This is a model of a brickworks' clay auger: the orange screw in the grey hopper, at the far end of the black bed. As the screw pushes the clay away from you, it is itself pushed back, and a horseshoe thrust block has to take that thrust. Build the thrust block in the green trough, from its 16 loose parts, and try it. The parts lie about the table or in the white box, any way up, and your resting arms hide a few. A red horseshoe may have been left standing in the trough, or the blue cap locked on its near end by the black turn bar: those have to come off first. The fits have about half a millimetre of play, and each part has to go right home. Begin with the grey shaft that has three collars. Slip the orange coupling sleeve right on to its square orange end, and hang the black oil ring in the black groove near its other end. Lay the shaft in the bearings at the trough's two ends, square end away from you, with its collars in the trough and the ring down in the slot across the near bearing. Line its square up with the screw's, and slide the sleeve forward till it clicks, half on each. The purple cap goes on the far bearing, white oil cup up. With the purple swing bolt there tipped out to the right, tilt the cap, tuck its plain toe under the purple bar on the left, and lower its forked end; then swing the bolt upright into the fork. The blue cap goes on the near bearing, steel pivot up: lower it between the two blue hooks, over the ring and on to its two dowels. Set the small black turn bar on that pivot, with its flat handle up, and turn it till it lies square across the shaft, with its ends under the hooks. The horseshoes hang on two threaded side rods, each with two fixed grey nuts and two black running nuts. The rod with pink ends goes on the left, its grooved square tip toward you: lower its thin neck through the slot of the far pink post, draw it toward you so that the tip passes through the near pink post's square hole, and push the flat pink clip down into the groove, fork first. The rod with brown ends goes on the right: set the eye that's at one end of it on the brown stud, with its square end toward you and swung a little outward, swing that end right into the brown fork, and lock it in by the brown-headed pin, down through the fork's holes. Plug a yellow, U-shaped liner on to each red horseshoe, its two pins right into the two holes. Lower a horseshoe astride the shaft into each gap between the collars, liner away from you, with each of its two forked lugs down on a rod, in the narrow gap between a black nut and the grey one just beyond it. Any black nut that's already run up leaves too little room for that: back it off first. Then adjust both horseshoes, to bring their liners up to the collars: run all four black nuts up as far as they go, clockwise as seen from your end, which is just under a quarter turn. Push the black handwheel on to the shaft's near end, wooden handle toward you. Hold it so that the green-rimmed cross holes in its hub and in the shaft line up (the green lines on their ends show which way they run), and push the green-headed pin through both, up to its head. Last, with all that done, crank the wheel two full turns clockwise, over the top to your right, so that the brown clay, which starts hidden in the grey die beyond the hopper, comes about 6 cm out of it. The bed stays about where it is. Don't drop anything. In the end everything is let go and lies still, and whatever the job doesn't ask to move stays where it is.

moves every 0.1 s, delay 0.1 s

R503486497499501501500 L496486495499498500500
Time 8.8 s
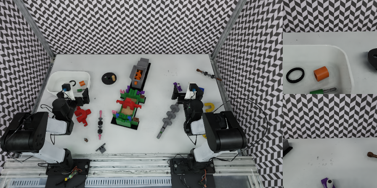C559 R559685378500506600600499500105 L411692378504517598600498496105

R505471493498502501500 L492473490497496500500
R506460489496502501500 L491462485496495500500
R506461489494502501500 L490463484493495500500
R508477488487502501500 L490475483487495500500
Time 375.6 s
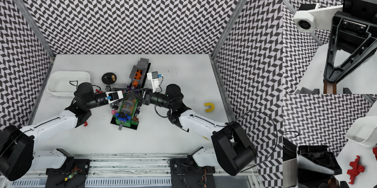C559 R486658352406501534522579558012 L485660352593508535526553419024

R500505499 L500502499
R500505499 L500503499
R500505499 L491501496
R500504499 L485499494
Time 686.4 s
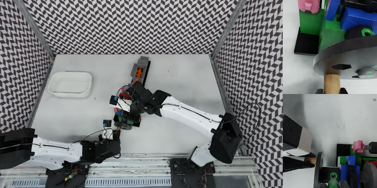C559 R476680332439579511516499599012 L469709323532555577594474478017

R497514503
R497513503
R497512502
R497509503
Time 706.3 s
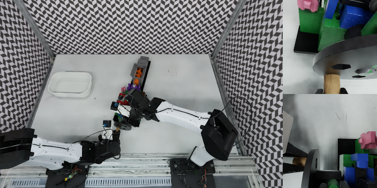C559 R475694332442580512519499598012 L468709322532555577594475479017

R533539480489500482490
R533539479489500482490
R533539479489501483490
R533539480489501483490
R533539479489501482490
R533540479489500482490
R533539480489500482490
R533539479489500482490
R527533483491501485490
R522526486493500488490
R517520490494500491490
R511514493496500493490
R506508496498500496490
R501502500499500499490
R501502500
R502503499
R502503499
R502503499
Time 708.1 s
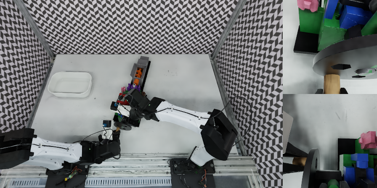C559 R475694332442581512519500598012 L468709322532555577594475479017

R502503499
R502503499
R502503499
R502503499
R502503499
R502503499
R502503499
R502503499
R502503499
R501502499
R501502499
R501502499
R501502500
R501502499
R501502499
R501502499500500499514
R501502500500500499507
hold
R496493502502500503500
R493488503503500505500
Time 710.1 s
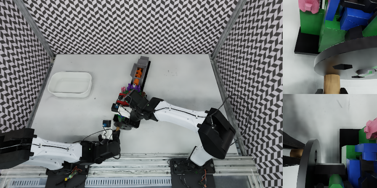C559 R478698331447585509520501598019 L468709323532555577594475479017

R493488503503500506500
R493488503503499505500
R494489503503499505500
R496490502502499504500
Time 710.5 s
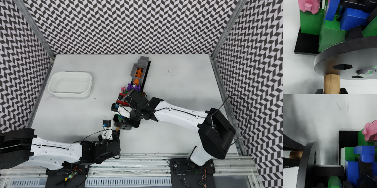C559 R477697332446583511520500598019 L468709323532555577594475479017

R497492501501500503500
R498496500
hold
hold
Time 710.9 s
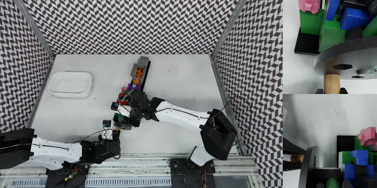C559 R476695333444582512520499598019 L468709323532555577594475479017

hold
R506488497
R512475496500499501500
R521466496
R526462498500499501500
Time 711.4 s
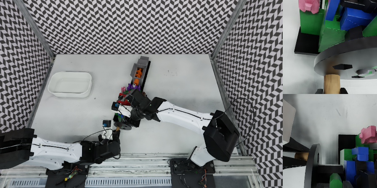C559 R479688332442580513519499598019 L468709323532555577594475479017

R535472501498500501500
R542484500497499501500
R545492498495499500500
R546499496495498502500
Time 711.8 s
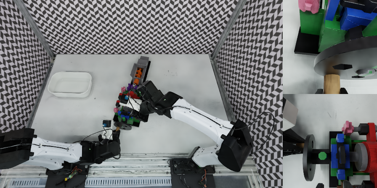C559 R490679335438577516523498597019 L468709323532555577594475479017

R546502495495497503500
R544504496496496505500
R540509497498496508500
R537516497500495511500
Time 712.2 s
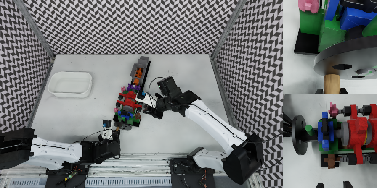C559 R505678338434573517526500597019 L468709322532555577594475479017

R532519497501494512500
R518525496503494514500
R505530496505494516500
R498530494505495514500
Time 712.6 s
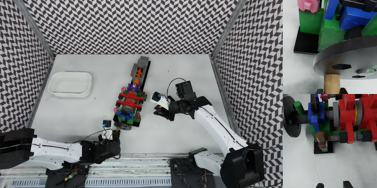C559 R515690337426565517526504597019 L468709322532555577594475479017

R489528496505496512500
R482526500505497511500
R481525501503498509500
R480525501502499506500
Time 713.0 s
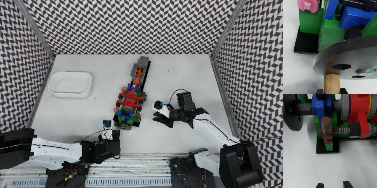C559 R513699335421559517523503597019 L468709322532555577594475479017

R481519504503501505500
R482517504503501504500
R487515505503503503500
R489512507502503502500
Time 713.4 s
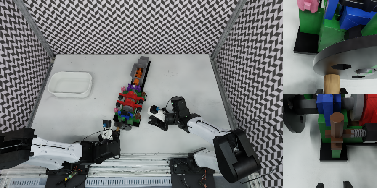C559 R507705334418554516521502598019 L468709322532555577594475479017

R490508508502503501500
R490507507501502501500
R491508505
R492510504500502500500
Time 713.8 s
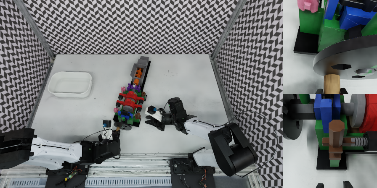C559 R503705336416551518521499598019 L468709322532555577594475479017

R493511503
R493511503500502500500
R496509502
R499509501499503499500
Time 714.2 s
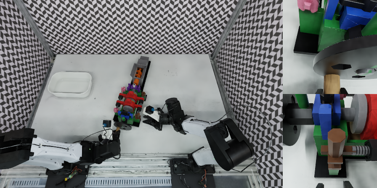C559 R501706337415549519521499598019 L468709322532555577594475479017

R500508501498503498500
R501509500498502498500
R501509499498502498500
R502509499498502497500
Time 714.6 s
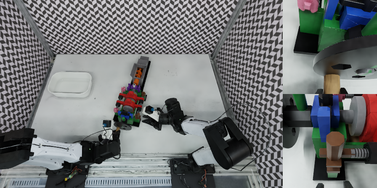C559 R501706337415549520522498598019 L468709322532555577594475479017

R502508499497502497500
R501506499
R501504499
R501503498
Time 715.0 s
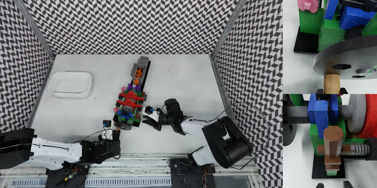C559 R501708337416551521523499597019 L468709322532555577594475479017

R501502499
hold
hold
hold
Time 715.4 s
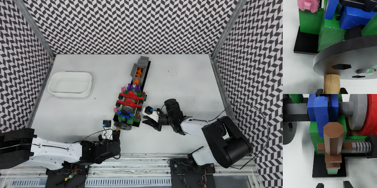C559 R501708337417551520523500597019 L468709322532555577594475479017

hold
hold
hold
R499499500501499501511
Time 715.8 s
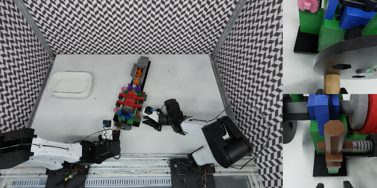C559 R501708337417552520523500597019 L468709322532555577594475479017

R499499500501499501511
R499498500501499501507
R499497501
R499497501
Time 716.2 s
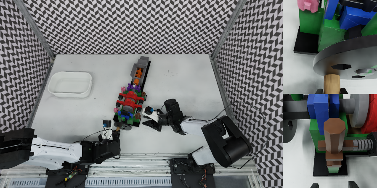C559 R501709337417552520523500597030 L468709322532555577594475479017

R499497501
R496496502
R494496503
R492495505502499502500
R490494507503499502500
R491493507503500502500
R490494507502500502500
